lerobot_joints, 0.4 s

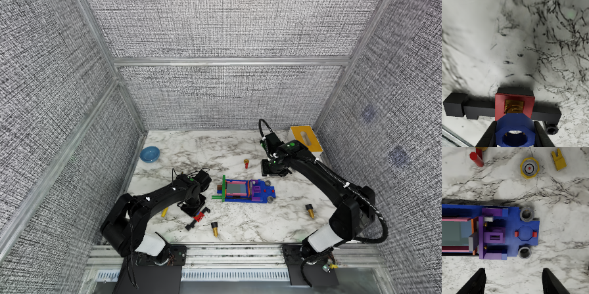R joints 28 91 83 -68 7 27, 302 -166 181, 26 0 -96, 0 -100 0, 53. L joints -36 83 47 -55 1 -91, 175 174 54, -3 -1 -100, 82 -57 -2, 32. Camera -138 52 897, 64 0 -77, 0 -100 -1
{"right_j1.pos": 28.4, "right_j2.pos": 90.7, "right_j3.pos": 82.5, "right_j4.pos": -68.1, "right_j5.pos": 7.0, "right_j6.pos": 27.4, "right_grip.pos": 56, "left_j1.pos": -35.7, "left_j2.pos": 83.2, "left_j3.pos": 47.5, "left_j4.pos": -55.1, "left_j5.pos": 1.0, "left_j6.pos": -91.0, "left_grip.pos": 34}

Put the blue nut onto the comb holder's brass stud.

{"right_j1.pos": 28.4, "right_j2.pos": 90.7, "right_j3.pos": 82.5, "right_j4.pos": -68.1, "right_j5.pos": 7.0, "right_j6.pos": 27.4, "right_grip.pos": 57, "left_j1.pos": -37.9, "left_j2.pos": 81.4, "left_j3.pos": 45.6, "left_j4.pos": -53.9, "left_j5.pos": -1.1, "left_j6.pos": -93.5, "left_grip.pos": 29}
